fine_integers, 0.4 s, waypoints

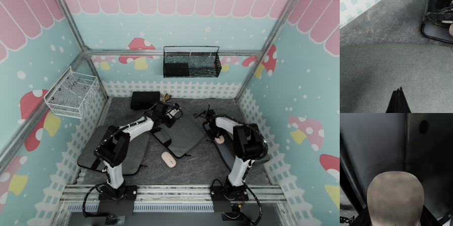R 345 -309 43, 11 -41 -91, 27 -86 42, 57. L 409 -5 144, 47 -59 -66, -78 -62 0, 0. Camera -141 42 896, 63 -2 -78, 0 -100 2
34480,-30944,4280,26747,4002,664,5749,40884,-455,14363,23191,-11221,10509,0

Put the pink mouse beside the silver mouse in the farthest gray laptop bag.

34538,-30112,2819,26770,4239,646,5442,40878,-450,14371,23189,-11222,10510,0
